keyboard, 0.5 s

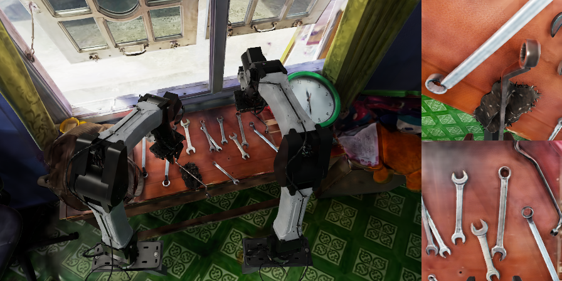R 128 676 537, -7 95 29, 98 1 19, 28. L -116 760 385, 13 98 -15, 65 3 76, 23. Camera 848, 1 86 52, 100 -1 0

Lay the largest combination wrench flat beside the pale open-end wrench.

R> d2 f14 w6 k1 e1 x1 L> a7 r13 s1
